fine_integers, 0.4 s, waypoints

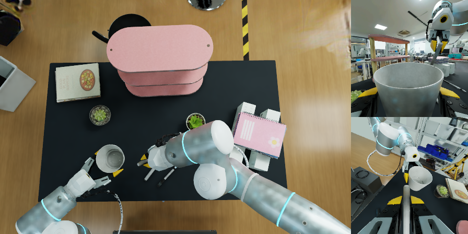R 644 55 253, -23 69 -68, 88 44 16, 13. L 653 200 168, 68 -70 -19, -72 -70 0, 110. Camera 645 -67 1207, 18 0 -98, 2 -100 0
64426,5459,25284,-12095,-21188,-7110,1321,65344,20028,16779,19362,-8239,15982,10981

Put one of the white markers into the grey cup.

65749,17508,33702,-13151,-16413,-9295,0,65336,20026,16751,19351,-8248,15983,6908
